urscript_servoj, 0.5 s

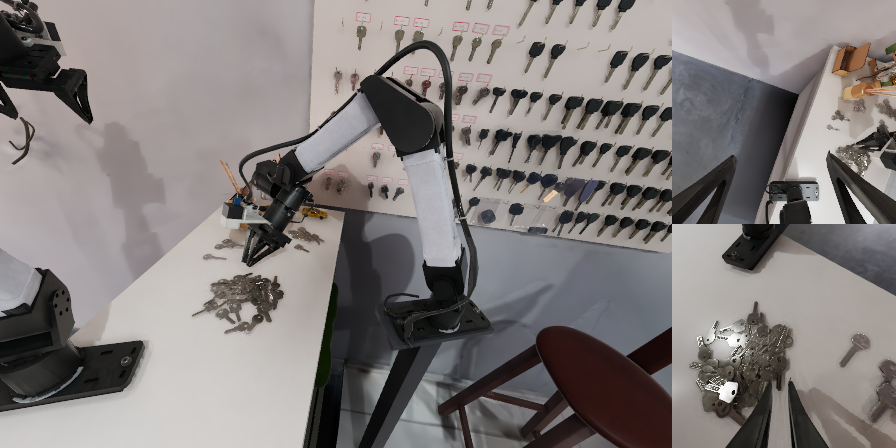R joints 47 118 74 -35 -43 -64, 192 60 39, -39 58 -71, 88 46 -11, 14. L joints 12 77 98 -86 6 11, 267 351 307, 45 0 -89, -1 -100 0, 92. Camera -261 11 415, 81 -25 -52, -23 -97 11
servoj([0.8142, 2.0540, 1.2947, -0.6153, -0.7469, -1.1149]) # right
rq_move(216) # right
servoj([0.2096, 1.3389, 1.7097, -1.4962, 0.1031, 0.1979]) # left
rq_move(0) # left

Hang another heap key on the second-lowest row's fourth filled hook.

servoj([0.8170, 2.0604, 1.2845, -0.6027, -0.7496, -1.1090]) # right
rq_move(217) # right
